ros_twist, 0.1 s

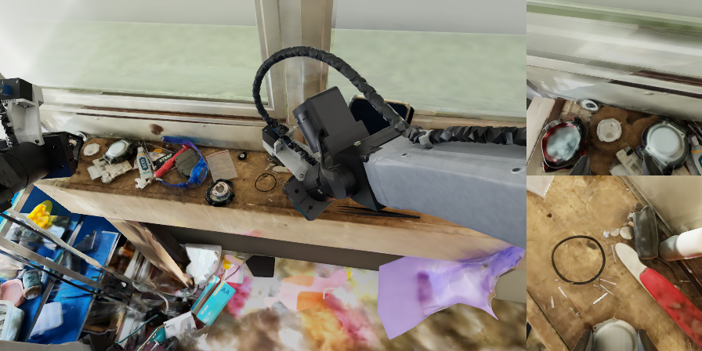R 328 50 12, 26 38 -89, 81 -59 -1, 33. L 332 449 83, 76 15 -63, 21 -98 1, 38. Camera 64 22 536, 47 16 -87, 17 -98 -9

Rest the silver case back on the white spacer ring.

right_twist: {linear: {x: 0.066, y: 0.064, z: 0.208}, angular: {x: 0.31, y: -0.35, z: 0.02}}
right_gripper: {position: 0.028}
left_twist: {linear: {x: 0.000, y: 0.000, z: 0.000}, angular: {x: 0.00, y: 0.00, z: 0.00}}
left_gripper: {position: 0.037}
